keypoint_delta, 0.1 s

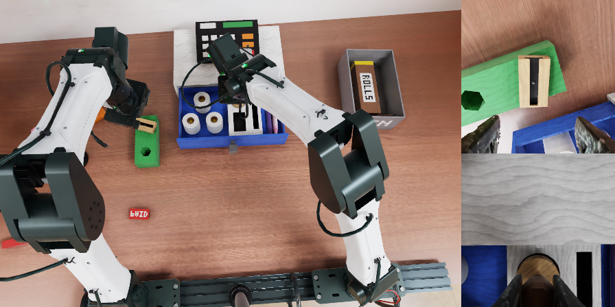R 19 706 414, -2 90 43, 100 0 4, 21. L -228 670 330, 0 99 12, 25 -11 96, 50. Camera 786, 0 95 32, 100 0 0

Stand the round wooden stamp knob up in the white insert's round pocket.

R499513501525503495483502494 L500500500501500504499501496
